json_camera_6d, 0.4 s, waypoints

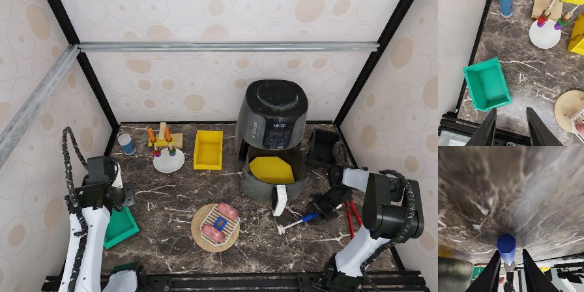R 344 274 897, -38 71 59, 39 71 -59, 34. L -305 162 752, -13 20 97, 97 -19 17, 47. Camera 884, 1 -63 -78
{"right": {"position": [0.344, 0.274, 0.897], "rotation": [0.837, -0.006, 0.547, 0.390, 0.707, -0.590], "gripper": 0.034}, "left": {"position": [-0.305, 0.162, 0.752], "rotation": [-0.222, -0.960, 0.171, 0.966, -0.192, 0.173], "gripper": 0.047}}

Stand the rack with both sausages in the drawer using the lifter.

{"right": {"position": [0.342, 0.270, 0.900], "rotation": [0.839, -0.012, 0.543, 0.388, 0.714, -0.583], "gripper": 0.000}, "left": {"position": [-0.305, 0.162, 0.751], "rotation": [-0.220, -0.961, 0.169, 0.967, -0.192, 0.166], "gripper": 0.048}}
